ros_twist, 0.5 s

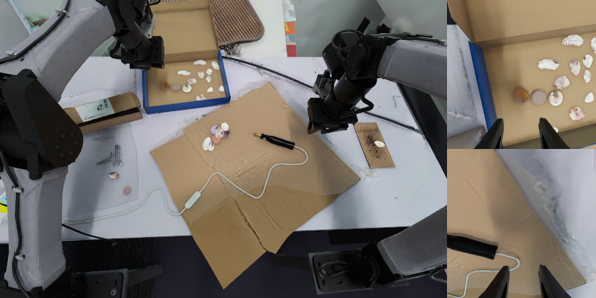R 333 -279 76, 0 0 -100, -9 -100 0, 34. L 554 153 103, 38 -11 -92, -10 -99 8, 40. Camera 61 7 564, 42 -6 -90, -7 -100 3

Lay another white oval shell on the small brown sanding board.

right_twist: {linear: {x: 0.012, y: 0.109, z: 0.000}, angular: {x: 0.01, y: 0.01, z: -0.07}}
right_gripper: {position: 0.033}
left_twist: {linear: {x: 0.000, y: 0.000, z: 0.000}, angular: {x: 0.00, y: 0.00, z: 0.00}}
left_gripper: {position: 0.039}
